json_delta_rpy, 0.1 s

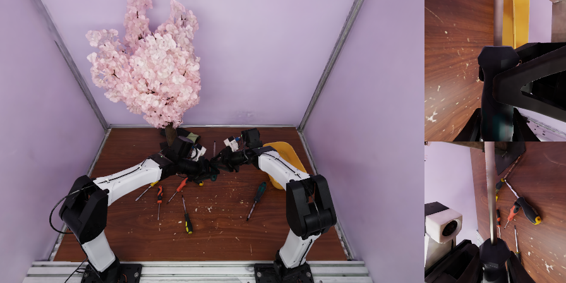R 369 -64 168, 15 85 -50, -4 -50 -86, 26. L 319 -58 164, 12 -81 -57, -4 -58 82, 31. Camera -125 -54 860, 66 0 -75, 0 -100 0

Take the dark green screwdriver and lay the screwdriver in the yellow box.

{"right": {"grip": 0.00}, "left": {"grip": 0.00}}
